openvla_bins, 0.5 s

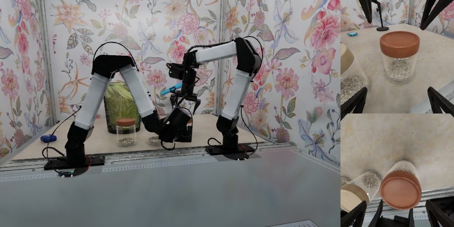R 63 -12 1025, -15 94 29, 98 18 -9, 95. L 35 83 951, 24 4 97, 97 6 -24, 94. Camera 331, 0 -98 -19

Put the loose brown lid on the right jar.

130 93 110 170 80 110 255 128 128 128 128 128 128 255
